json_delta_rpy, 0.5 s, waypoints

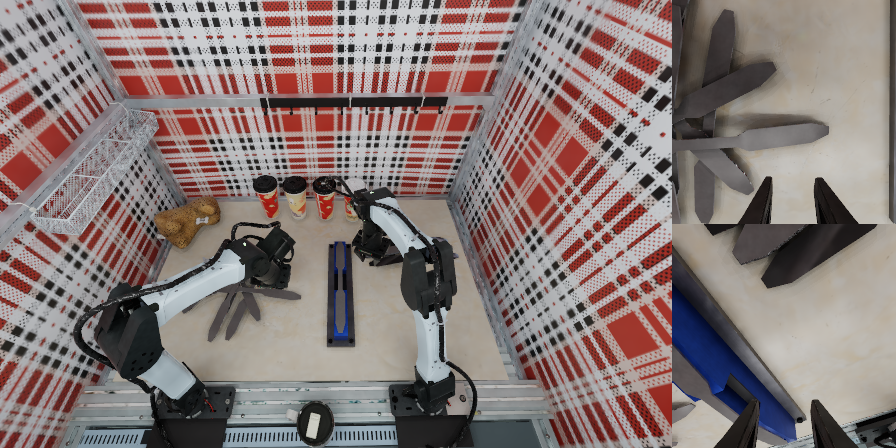R 358 -173 124, -9 -2 -100, -46 -89 6, 37. L 295 107 122, 32 -4 -95, -13 -99 0, 29. Camera -131 -67 883, 64 0 -76, -1 -100 -1

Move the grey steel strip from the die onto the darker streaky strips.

{"right": {"position": {"x": -41.6, "y": 85.0, "z": -10.3}, "rotation": {"roll": 1.2, "pitch": -4.1, "yaw": 26.7}, "grip": 0.41}, "left": {"position": {"x": -8.0, "y": 124.2, "z": -8.5}, "rotation": {"roll": -1.5, "pitch": -4.0, "yaw": -9.0}, "grip": 0.30}}
